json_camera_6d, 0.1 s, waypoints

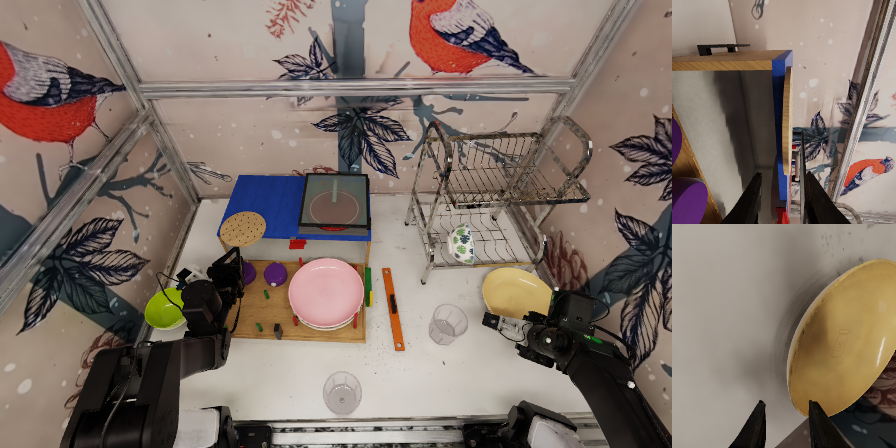R 455 266 724, 19 23 95, 35 -92 16, 28. L -251 81 759, 6 -70 71, 3 -71 -70, 30. Camera 797, -1 -64 -77
{"right": {"position": [0.455, 0.266, 0.724], "rotation": [-0.918, -0.302, 0.259, 0.348, -0.925, 0.156], "gripper": 0.028}, "left": {"position": [-0.251, 0.081, 0.759], "rotation": [-0.998, -0.064, 0.026, 0.027, -0.715, -0.699], "gripper": 0.030}}

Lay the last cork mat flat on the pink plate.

{"right": {"position": [0.455, 0.267, 0.724], "rotation": [-0.915, -0.305, 0.264, 0.351, -0.924, 0.151], "gripper": 0.028}, "left": {"position": [-0.256, 0.083, 0.757], "rotation": [-0.999, -0.038, 0.031, 0.003, -0.688, -0.726], "gripper": 0.031}}
